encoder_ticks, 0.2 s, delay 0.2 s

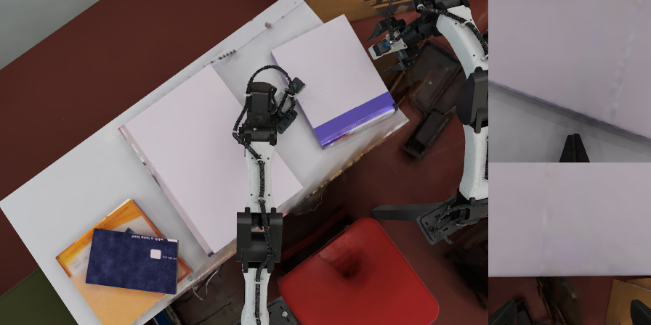R joints -16 144 121 -73 -35 -107, 470 -349 27, 8 57 -82, 100 -4 7, 93. L joints -31 144 114 -26 28 33, 477 -63 23, 19 -66 -73, -95 -30 2, 0. Camera 275 182 1283, 9 -5 -99, -49 -87 0
1863,3684,3426,1218,1655,830,93,1700,3686,3350,1749,2368,2422,0

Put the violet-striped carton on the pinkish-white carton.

1863,3675,3403,1229,1677,839,94,1694,3691,3349,1761,2348,2420,0
